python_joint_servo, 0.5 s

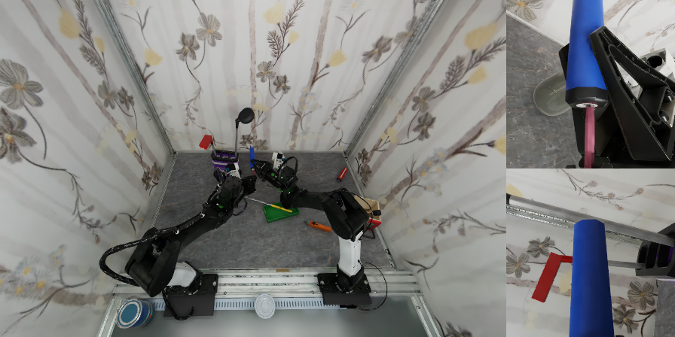R joints 34 116 67 56 -14 78, 451 58 244, 66 74 11, 25 -7 -97, 24. L joints -34 80 46 19 -1 -52, 371 62 231, 81 -52 -28, -17 -66 73, 14. Camera -112 73 897, 63 -2 -78, -1 -100 1
right.servo_j([0.601, 2.021, 1.175, 0.985, -0.245, 1.370])
right.gripper.move(0.024)
left.servo_j([-0.592, 1.405, 0.799, 0.330, -0.022, -0.905])
left.gripper.move(0.014)

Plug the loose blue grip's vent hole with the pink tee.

right.servo_j([0.601, 2.021, 1.175, 0.985, -0.247, 1.370])
right.gripper.move(0.000)
left.servo_j([-0.622, 1.348, 0.727, 0.347, -0.070, -0.915])
left.gripper.move(0.000)
